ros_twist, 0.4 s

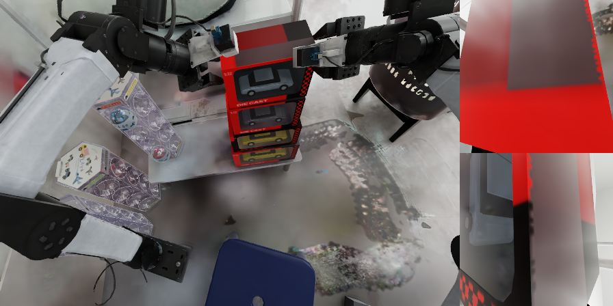R 505 -4 567, 44 70 -56, 62 21 75, 50. L 428 191 567, 52 -48 -71, -85 -32 -42, 50. Camera 95 24 916, 36 22 -90, 26 -96 -13

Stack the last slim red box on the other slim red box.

right_twist: {linear: {x: -0.004, y: -0.086, z: 0.006}, angular: {x: -0.06, y: 0.05, z: 0.00}}
right_gripper: {position: 0.051}
left_twist: {linear: {x: -0.060, y: 0.071, z: 0.000}, angular: {x: 0.07, y: 0.13, z: -0.01}}
left_gripper: {position: 0.050}
